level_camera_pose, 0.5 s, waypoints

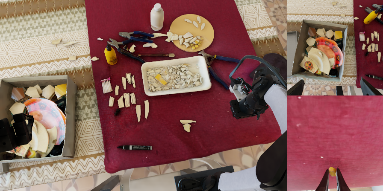R 361 717 148, 5 99 -9, 99 -3 17, 12. L -320 428 66, -11 87 48, 98 2 19, 92. Camera 743, -1 95 30, 100 1 0
R590679287505599491599497517012 L420607266489587548598502519092

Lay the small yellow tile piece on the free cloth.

R589683286503599485599500517023 L420607267
